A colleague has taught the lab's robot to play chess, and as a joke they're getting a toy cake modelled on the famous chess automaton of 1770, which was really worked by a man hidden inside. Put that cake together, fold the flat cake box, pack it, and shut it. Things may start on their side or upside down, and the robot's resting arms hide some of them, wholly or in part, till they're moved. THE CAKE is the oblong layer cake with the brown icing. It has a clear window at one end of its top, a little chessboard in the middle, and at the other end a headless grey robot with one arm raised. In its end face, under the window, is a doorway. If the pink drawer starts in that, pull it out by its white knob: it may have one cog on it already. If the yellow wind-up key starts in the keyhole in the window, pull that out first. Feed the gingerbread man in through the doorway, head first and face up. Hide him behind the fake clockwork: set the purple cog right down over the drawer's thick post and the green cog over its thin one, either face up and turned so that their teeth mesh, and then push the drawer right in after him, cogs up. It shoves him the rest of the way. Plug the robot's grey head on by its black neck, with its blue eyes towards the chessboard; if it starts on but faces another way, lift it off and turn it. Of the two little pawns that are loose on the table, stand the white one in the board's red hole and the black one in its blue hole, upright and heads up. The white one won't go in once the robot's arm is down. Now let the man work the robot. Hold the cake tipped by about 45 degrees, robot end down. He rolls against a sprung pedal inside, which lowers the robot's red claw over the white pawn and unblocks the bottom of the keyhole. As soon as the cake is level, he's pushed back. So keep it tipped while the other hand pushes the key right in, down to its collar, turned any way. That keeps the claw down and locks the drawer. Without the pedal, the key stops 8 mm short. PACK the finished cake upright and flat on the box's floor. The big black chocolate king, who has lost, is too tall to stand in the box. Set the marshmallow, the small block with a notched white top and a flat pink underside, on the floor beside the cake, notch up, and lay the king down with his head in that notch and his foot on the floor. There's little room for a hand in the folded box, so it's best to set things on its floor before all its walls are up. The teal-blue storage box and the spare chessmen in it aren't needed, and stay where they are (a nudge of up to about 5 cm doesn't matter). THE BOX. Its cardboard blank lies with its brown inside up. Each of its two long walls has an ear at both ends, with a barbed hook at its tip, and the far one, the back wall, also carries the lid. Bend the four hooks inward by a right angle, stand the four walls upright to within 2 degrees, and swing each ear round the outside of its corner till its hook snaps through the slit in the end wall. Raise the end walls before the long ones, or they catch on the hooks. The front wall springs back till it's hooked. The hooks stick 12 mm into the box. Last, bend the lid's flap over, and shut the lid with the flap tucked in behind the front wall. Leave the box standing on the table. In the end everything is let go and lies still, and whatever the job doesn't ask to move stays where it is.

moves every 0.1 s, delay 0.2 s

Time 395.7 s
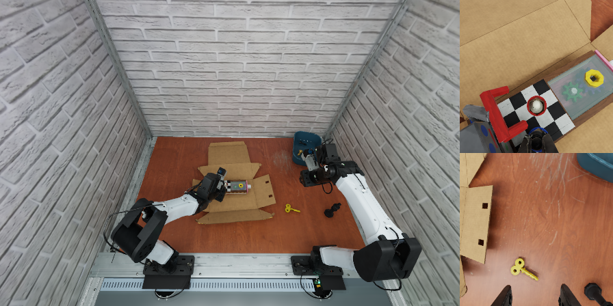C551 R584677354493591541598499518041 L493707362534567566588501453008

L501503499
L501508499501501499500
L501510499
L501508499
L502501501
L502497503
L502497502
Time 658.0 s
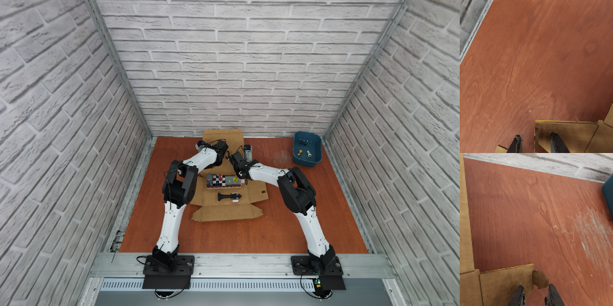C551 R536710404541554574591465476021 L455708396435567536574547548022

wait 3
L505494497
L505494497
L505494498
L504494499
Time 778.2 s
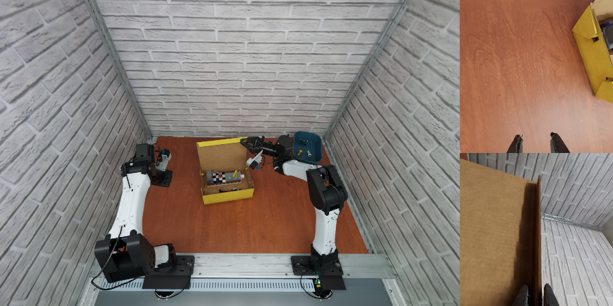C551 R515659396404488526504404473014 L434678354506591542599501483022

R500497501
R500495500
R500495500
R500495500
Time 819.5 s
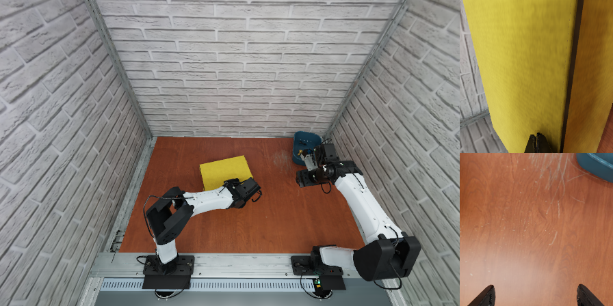C551 R584677354494591541598498518076 L501700362481562576515578439000

L505458493
L504453488
L502450484500501497500
L493454484499498494514
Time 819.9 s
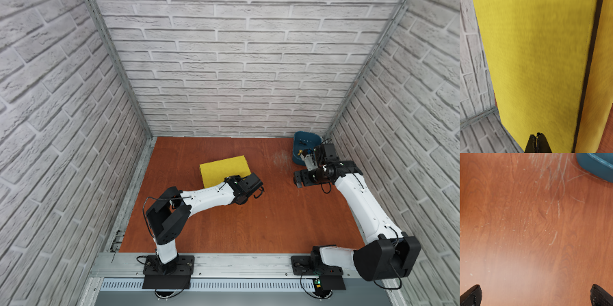C551 R584677354494591541598498518093 L502692361480565574514576437000

L484460486499495491511
L469471489497490486529
L461479492496486482520
L453485494495483479533
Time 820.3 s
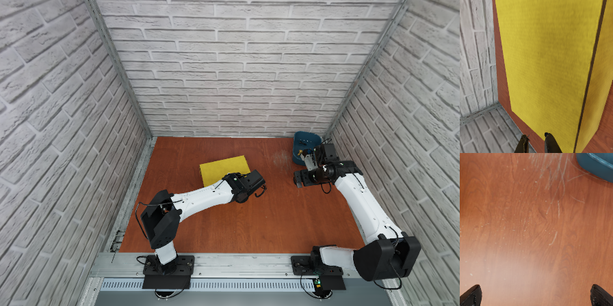C551 R584677354494591541598498518093 L501684358481566573517575437017

L452491492494483478522
L456494491493484477532
L459494491494485477522
L461494491494485476530
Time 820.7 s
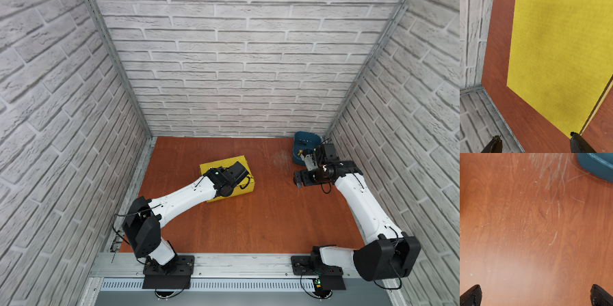C551 R584677354494591541598498518093 L485680358479572566541568439059

L461494491494486476520
L477495492496491482510
L478495492497492482500
L476496491496491481500
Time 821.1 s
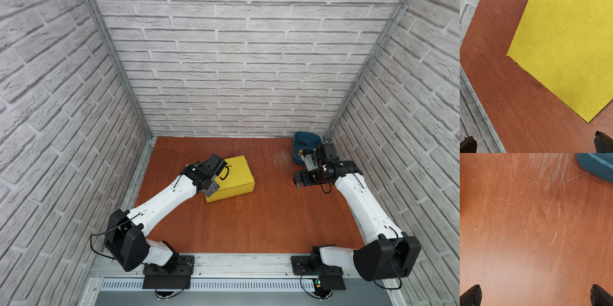C551 R584677354494591541598498518093 L469680357481579558565554447093

L465495492496487479500
L462491492496486477500
L466492491496487477500
L469494491496489477500
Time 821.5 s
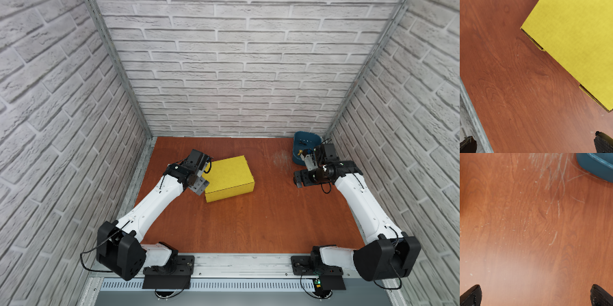C551 R584677354494591541598498518093 L458680357485585551580541456093

L485495492498495482500
L489493493499497484500
L492490494500498485500
L487489495500496486500
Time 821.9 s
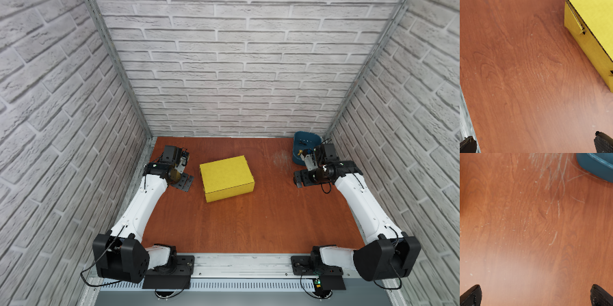C551 R584677354494591541598498518093 L444680356491589544593524471094

L491487497502498488500
L496486499503500490500
L498486501503501491500
L498486501503501492500
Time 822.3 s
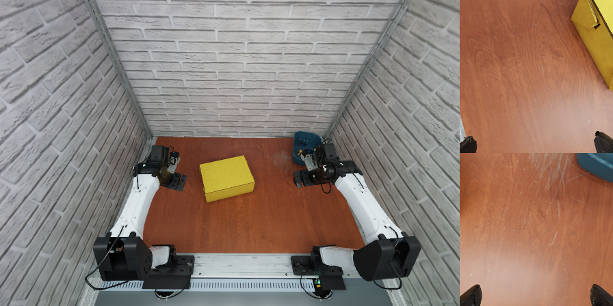C551 R584677354494591541598498518093 L438681354497592540597513479094

L499487502503501493500
L499488502503501493500
L499488502503501493500
L498487502503501493500
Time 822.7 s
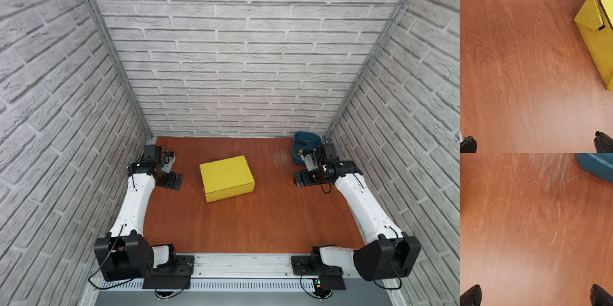C551 R584677354494591541598498518093 L435681353500592539598507483094

L501487503504502495500
L504487503504503496500
L506487503504503497500
L505487503505503497500
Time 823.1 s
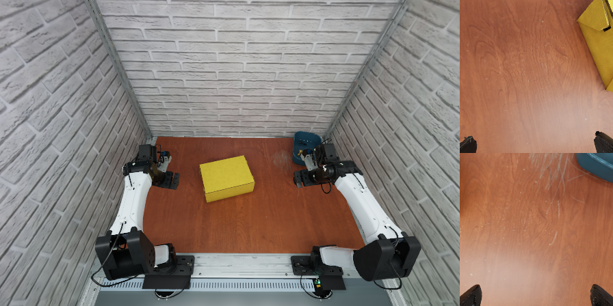C551 R584677354494591541598498518093 L433681353503592538599503486094

L505488503505503497500
L505488503505503497500
L505488503505503498500
L505488503505503498500
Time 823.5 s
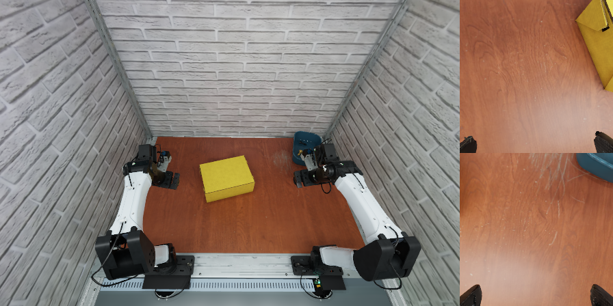C551 R584677354494591541598498518093 L433681353503593538599502486094

L505488503505503498500
L505488503505503498500
L505488503505503498500
L505488503505503498500
L504488502504503498500
L503489502504502499500
L501492501503502500500
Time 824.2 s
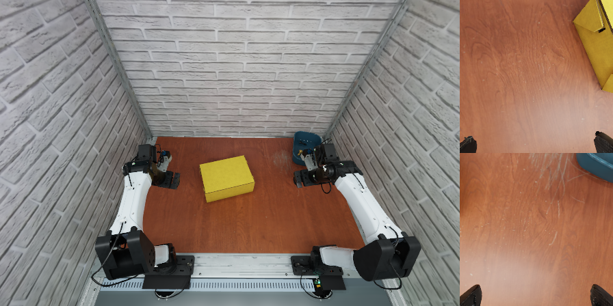C551 R584677354494591541598498518093 L434680354505592539599501485094

L501494499
L500495499
L500495499
L500495499
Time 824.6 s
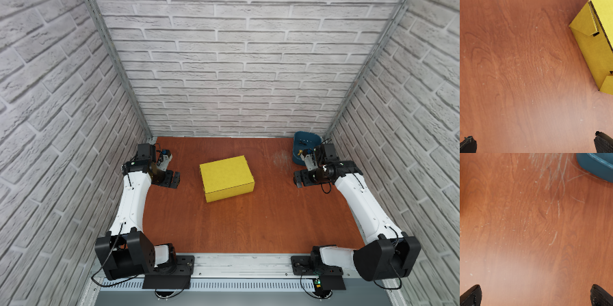C551 R584677354494591541598498518093 L434679354506591540599501483094

L500495499
L500495499
L500496499
L500497500
hold
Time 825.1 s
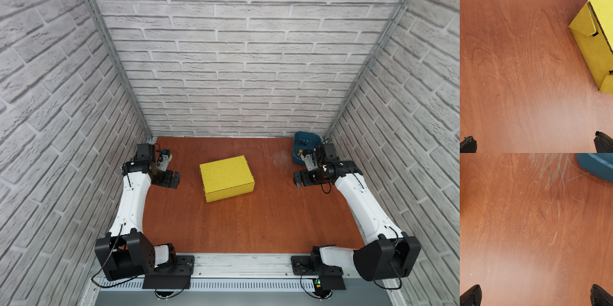C551 R584677354494591541598498518093 L434678354506591541598501483094

hold
hold
hold
hold
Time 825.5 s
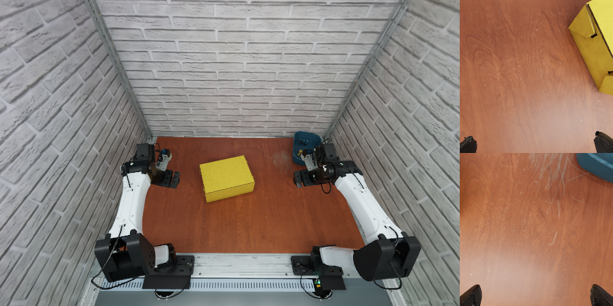C551 R584677354494591541598498518093 L434678354506591541598501482094

hold
hold
hold
hold
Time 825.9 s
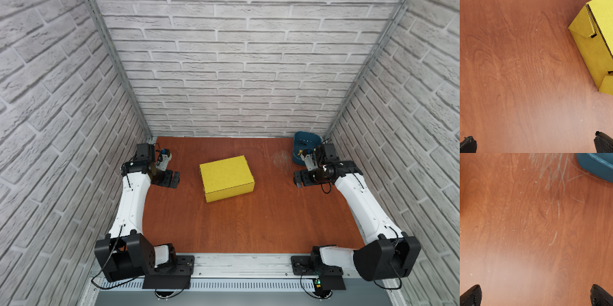C551 R584677354494591541598498518093 L434678354506591541598501482094

hold
hold
hold
hold
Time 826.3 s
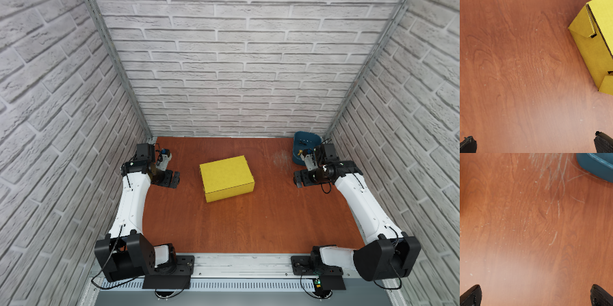C551 R584677354494591541598498518093 L434678354506591541598501482094

hold
